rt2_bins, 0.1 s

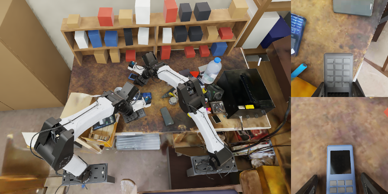R 530 33 15, 29 56 -78, 88 -47 0, 72. L 250 57 104, 11 -30 -95, -95 -31 -1, 44. Camera -86 19 914, 47 -3 -88, -7 -100 -1

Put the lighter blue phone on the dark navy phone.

0 127 128 127 128 128 130 69 128 128 128 128 128 128 166
